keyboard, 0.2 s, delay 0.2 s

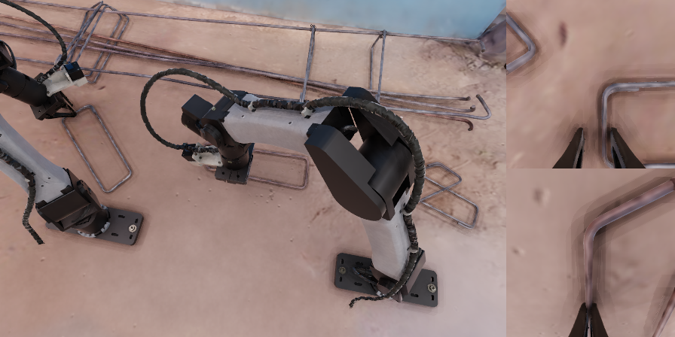R -33 695 281, 3 100 0, 21 0 98, 5. L -464 701 461, 28 94 19, 55 0 -83, 28. Camera 713, 0 92 39, 100 0 0

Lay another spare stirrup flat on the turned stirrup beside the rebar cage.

R> f1 s1 k1 z15 L> x28
